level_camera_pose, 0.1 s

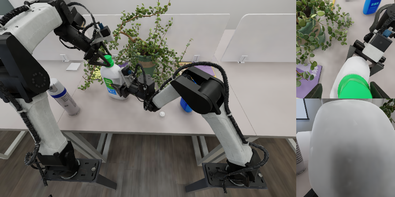R -168 428 477, -87 -4 50, 50 -1 87, 63. L -186 308 492, 66 74 12, 14 4 -99, 69. Camera 548, -1 77 64, 100 1 0
R458607369413496550550499587063 L454577373566574512514504401069

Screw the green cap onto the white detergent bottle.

R458607369414496550550499587022 L454576371567573509514499401070
